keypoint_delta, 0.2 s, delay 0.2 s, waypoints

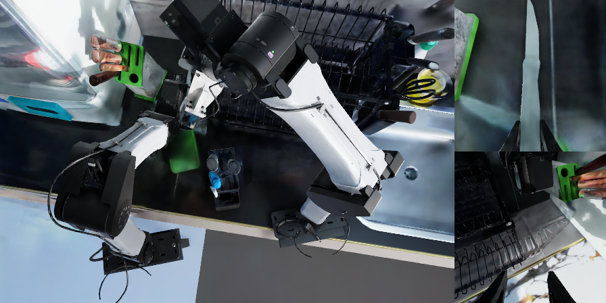R -36 467 314, -24 78 58, -87 -44 22, 44. L -137 815 362, 0 85 53, 99 8 -14, 21. Camera 837, 1 96 28, 100 -1 0

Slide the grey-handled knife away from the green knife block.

R500499500501500500500501500 L504493468495492509537496507
